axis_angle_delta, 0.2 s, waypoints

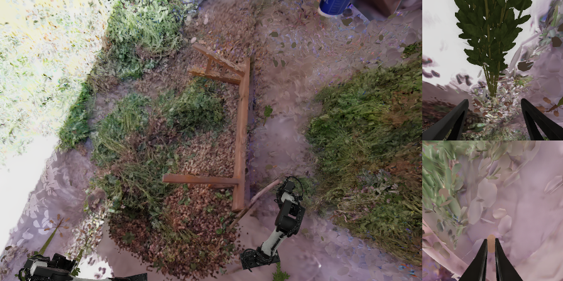R 270 -603 64, -3 -23 -97, -100 9 1, 12. L 175 706 59, 12 -8 -99, 46 89 -2, 85. Camera 70 -101 1520, 44 -8 -89, -18 -98 0

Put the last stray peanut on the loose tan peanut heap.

right position: -0.3 0.1 1.0; rotation: -0.93 0.24 -0.29 0.6; gripper: 0.9
left position: 0.0 0.0 0.0; gripper: 8.5
